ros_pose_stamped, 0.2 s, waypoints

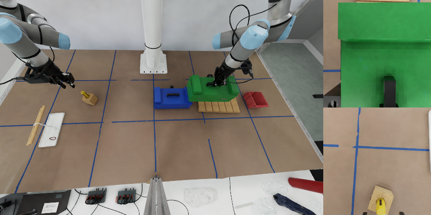R 448 -502 256, 5 2 -100, 4 -100 -2, 48. L 456 384 270, -1 1 -100, 100 -3 -1, 15. Camera 856 -3 807, -42 7 -91, 6 100 5
right_pose: {position: {x: 0.4476, y: -0.5020, z: 0.2560}, orientation: {x: -0.999, y: -0.022, z: -0.026, w: 0.010}}
right_gripper: {position: 0.0483}
left_pose: {position: {x: 0.4564, y: 0.3845, z: 0.2700}, orientation: {x: -0.719, y: -0.695, z: -0.001, w: 0.006}}
left_gripper: {position: 0.0154}

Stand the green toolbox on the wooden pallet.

right_pose: {position: {x: 0.4474, y: -0.5018, z: 0.2561}, orientation: {x: -0.999, y: -0.022, z: -0.026, w: 0.009}}
right_gripper: {position: 0.0482}
left_pose: {position: {x: 0.4536, y: 0.4836, z: 0.2451}, orientation: {x: -0.727, y: -0.687, z: -0.003, w: 0.003}}
left_gripper: {position: 0.0001}
